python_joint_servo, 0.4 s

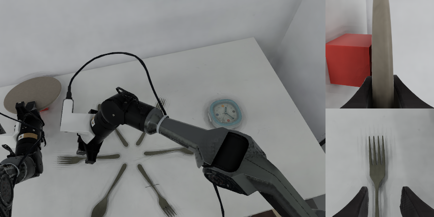R joints 45 140 -126 27 53 -47, 367 178 75, 9 56 -82, 99 -17 -1, 28. L joints 0 122 -54 0 -48 -94, 527 308 73, 96 2 -28, 28 1 96, 13. Camera 13 44 770, 51 -13 -85, -25 -97 0
right.servo_j([0.792, 2.448, -2.191, 0.464, 0.923, -0.825])
right.gripper.move(0.028)
left.servo_j([0.003, 2.127, -0.945, -0.004, -0.840, -1.642])
left.gripper.move(0.013)

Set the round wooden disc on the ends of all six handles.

right.gripper.move(0.027)
left.servo_j([0.005, 1.994, -0.949, 0.009, -0.711, -1.640])
left.gripper.move(0.000)
